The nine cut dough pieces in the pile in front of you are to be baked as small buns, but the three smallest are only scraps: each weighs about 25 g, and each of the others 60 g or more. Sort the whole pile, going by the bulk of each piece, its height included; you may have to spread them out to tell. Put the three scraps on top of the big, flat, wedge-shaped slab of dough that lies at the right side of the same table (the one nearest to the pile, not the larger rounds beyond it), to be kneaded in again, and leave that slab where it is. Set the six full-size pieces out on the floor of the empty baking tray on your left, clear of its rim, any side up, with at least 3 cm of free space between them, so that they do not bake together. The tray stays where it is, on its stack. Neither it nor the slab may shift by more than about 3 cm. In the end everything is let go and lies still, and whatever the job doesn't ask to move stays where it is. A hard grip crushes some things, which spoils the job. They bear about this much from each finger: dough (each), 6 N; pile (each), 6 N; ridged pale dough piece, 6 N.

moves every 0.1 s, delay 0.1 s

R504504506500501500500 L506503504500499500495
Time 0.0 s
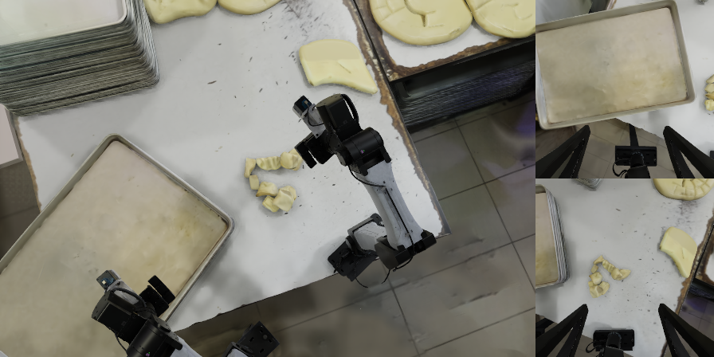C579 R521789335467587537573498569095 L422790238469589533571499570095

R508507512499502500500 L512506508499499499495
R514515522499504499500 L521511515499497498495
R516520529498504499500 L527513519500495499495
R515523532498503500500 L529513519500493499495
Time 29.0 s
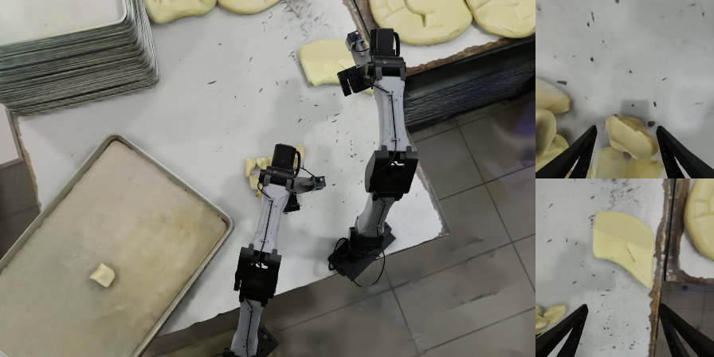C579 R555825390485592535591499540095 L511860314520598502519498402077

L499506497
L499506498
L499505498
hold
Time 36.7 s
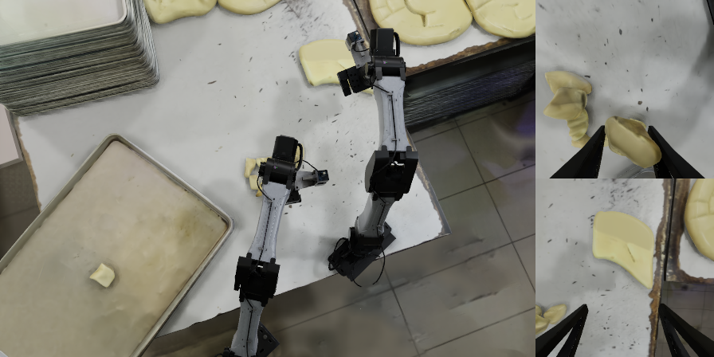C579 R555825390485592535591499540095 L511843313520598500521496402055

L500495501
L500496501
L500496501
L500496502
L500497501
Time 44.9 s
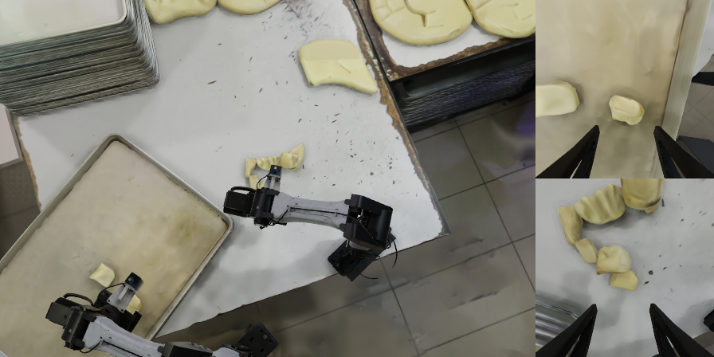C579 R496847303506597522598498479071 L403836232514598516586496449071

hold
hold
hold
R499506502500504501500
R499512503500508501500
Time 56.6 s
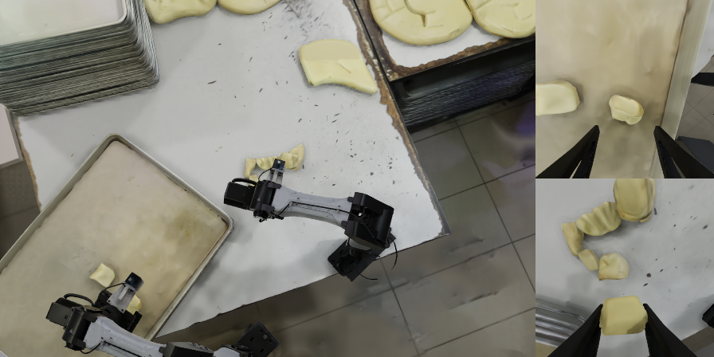C579 R498845307507597521596499472052 L404837232514598516587496451071

R519500532 L526493526502484503500
R522501536501497499500 L528488531503481505500
R523503535501496499500 L527488532504478506500
R522504535501495499500 L526491532504477505500
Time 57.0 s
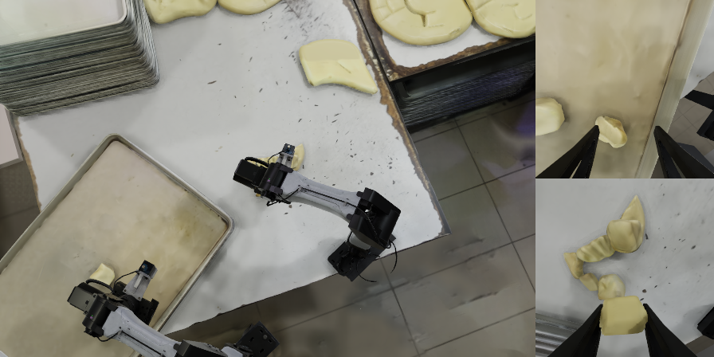C579 R504843318508597521595499468052 L414838239513598516592494461071

R522504536501494499500 L526493532504476504500
R521503537501494499500 L524492533504475504500
R520503537501494499500 L524492532504475504500
R519503537501494500500 L524492532504474504500
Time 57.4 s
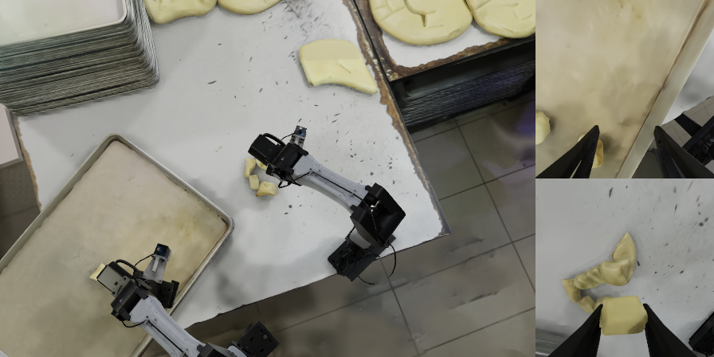C579 R512843330509597522595499467052 L426838249509598518598495479071

R517503538501494500500 L524492531504474504500
R515502540501494500500 L524492532505474505500
R513503541501494501500 L523492532505473505500
R513504541501494501500 L523492532505473505500
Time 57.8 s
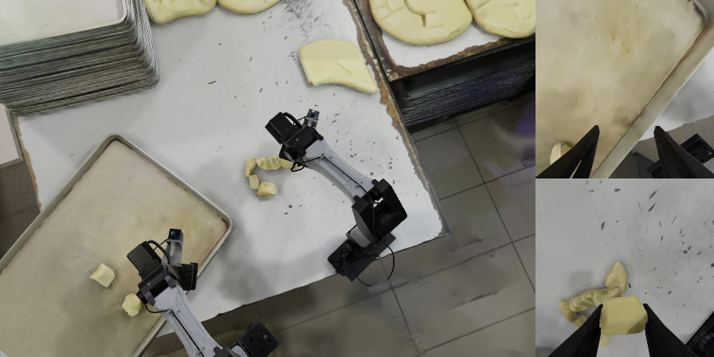C579 R520842342510597523594498467052 L437838257505598518600496499071

R513505540500494501500 L522492533506473505500
R512505541500494501500 L522492533506473505500
R512506541500494502500 L522492533506473504500
R513507541500494502500 L522492533506473504500
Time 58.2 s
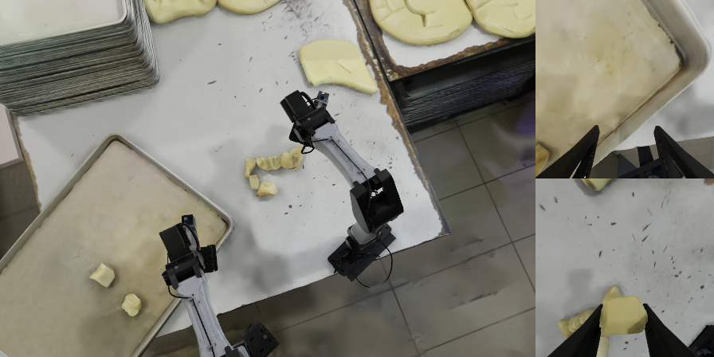C579 R527842354511597523595497468052 L448838266498598518598498519071

R513507541500494502500 L522492535506473504500
R513507542501494502500 L521491539507473504500
R513507542501495502500 L521490540507473505500
R513507542501495502500 L522490540507473504500
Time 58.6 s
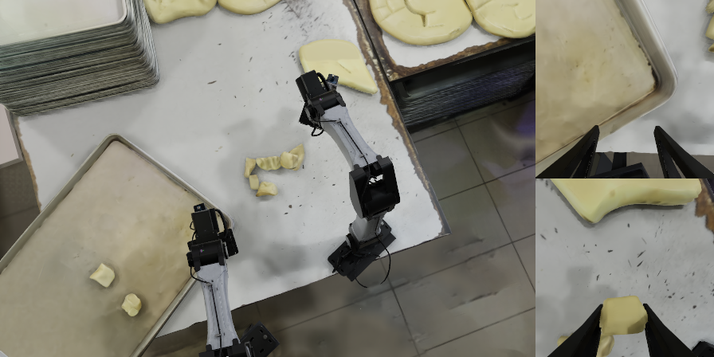C579 R534842367511597523595497468052 L459839273493598517592500538071

R514508543501495502500 L523491539507473504500
R514508542500495502500 L523491536507473504500
R515509541500495502500 L524492534506473504500
R515509540500495502500 L524493533505474504500
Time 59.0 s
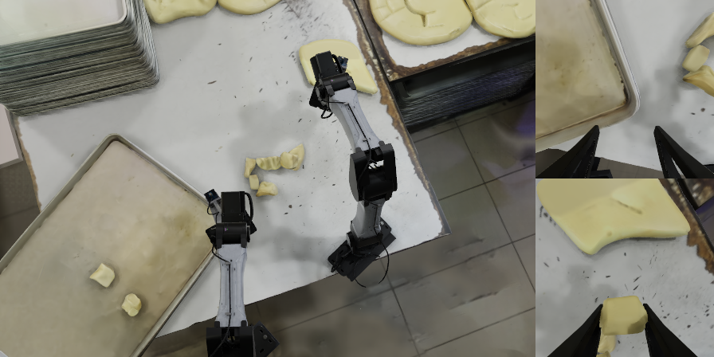C579 R541842380511596525595497469052 L470839284487598517582501557071

R515510539499496502500 L524494532505474504500
R515511538499496502500 L524496531505474504500
R515511538498496502500 L524498530504475504500
R516512537498496501500 L525500529504475504500
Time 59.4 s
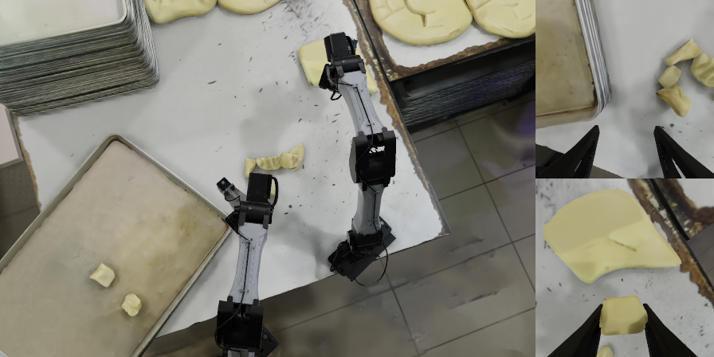C579 R547842394511596527595498469052 L481840294482597517568500573071

R516512537498496501500 L525503528503475504500
R516518535498496502500 L524505526503476504500
R516523532497496502500 L524506525503476504500
R510531522496496502500 L522506522503477504500
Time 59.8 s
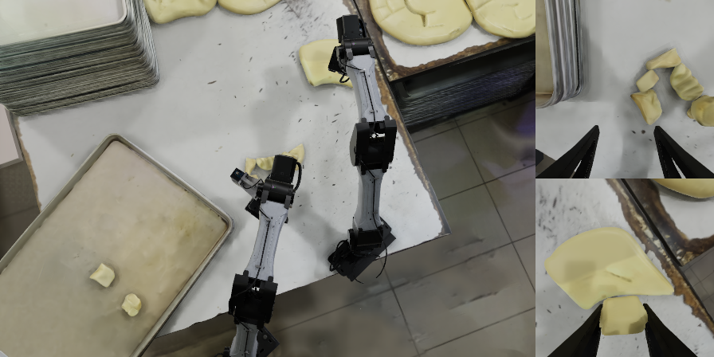C579 R554843407511595528595498469052 L492843304478597514551499586071

R504536513496496502500 L521506520502478504500
R498535504497496502500 L512503513501483504500
R495530504498497502500 L504500506500487505500
R494525504499497503500 L496498498499492505500
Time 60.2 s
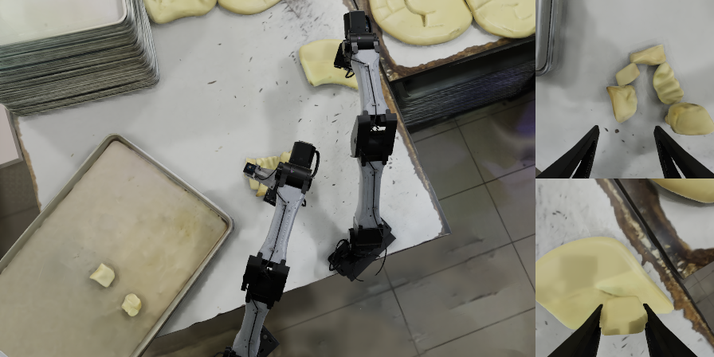C579 R558849410511596525595497470052 L501846312476596512535497594071

R494519506500498503500 L494495498500495505500
R494519505500498503517 L494496499500498504500
R495519504500498502517 L495496501501499504500
R495519503499498502510 L495496502501500504500
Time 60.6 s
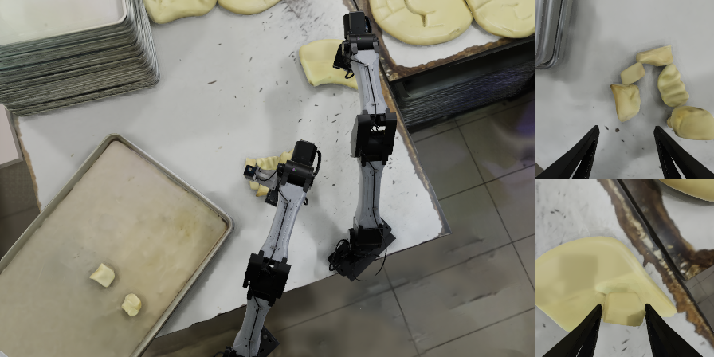C579 R558850411511596526595497470063 L501846311474596509530499595071

R495518503499498502500 L495496503502500504500
R495514503 L496497502501500503500
R496511501 L498499501
R497507500
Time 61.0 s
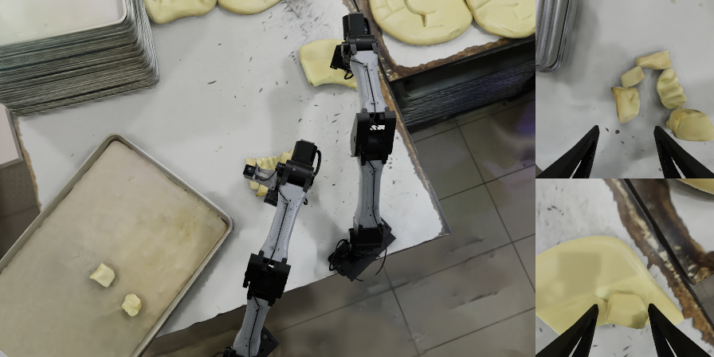C579 R557853411509596526596498471067 L500845311472595510529499596071

R498503500
R499494499
R498487496
R498480494
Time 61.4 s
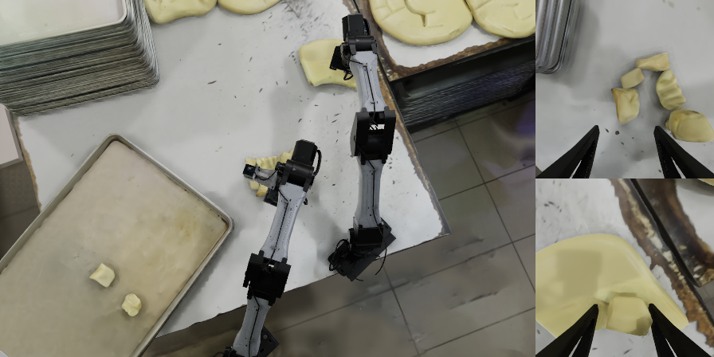C579 R557854411509596525596499472067 L499845311471595510529499596071

R497474493
R497469494
R497466496
R497466497
